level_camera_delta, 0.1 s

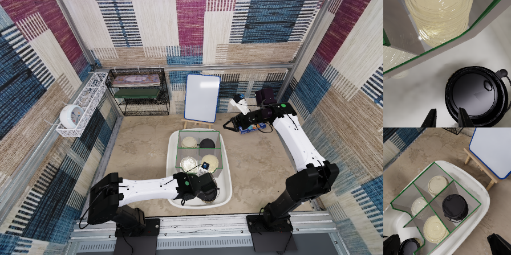R 173 579 512, -70 64 33, 63 33 70, 92. L 24 783 291, 22 87 44, 88 1 -47, 25. Camera 891, -2 77 64, 100 2 0

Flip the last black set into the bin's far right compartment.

R500500500500500499501 L500508503500501500501
